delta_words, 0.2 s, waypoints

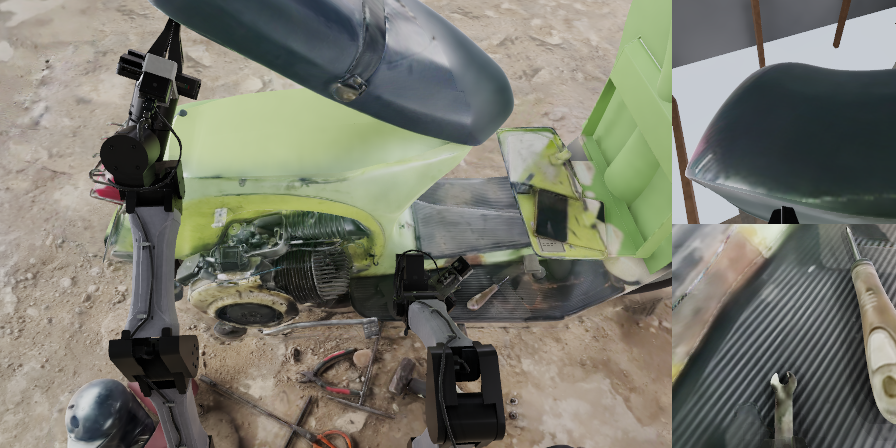R 282 953 483, 63 63 44, 57 1 -82, 9. L -197 338 561, 34 -79 51, 91 41 2, 0. Camera 965, 2 82 58, 100 -3 0

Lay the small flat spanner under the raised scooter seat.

R left 3 up 15 near 13 tipnear 2 close 4 L right 12 down 3 tipnear 1 cw 2 tipleft 2
